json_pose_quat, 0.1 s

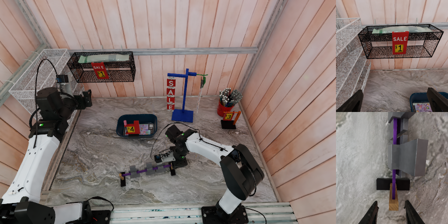R 222 -89 73, -6 25 -97, 98 20 -1, 38. L 426 320 389, 97 0 -25, 0 -100 0, 90. Camera -114 -51 893, 64 -2 -77, -3 -100 0
{"right": {"position": [0.222, -0.089, 0.073], "rotation": [0.102, -0.629, -0.767, -0.078], "gripper": 0.038}, "left": {"position": [0.426, 0.320, 0.389], "rotation": [0.001, 0.790, 0.000, 0.613], "gripper": 0.090}}

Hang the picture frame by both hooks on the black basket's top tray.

{"right": {"position": [0.224, -0.084, 0.064], "rotation": [0.098, -0.634, -0.763, -0.082]}, "left": {"position": [0.427, 0.320, 0.389], "rotation": [0.001, 0.790, 0.001, 0.614], "gripper": 0.091}}
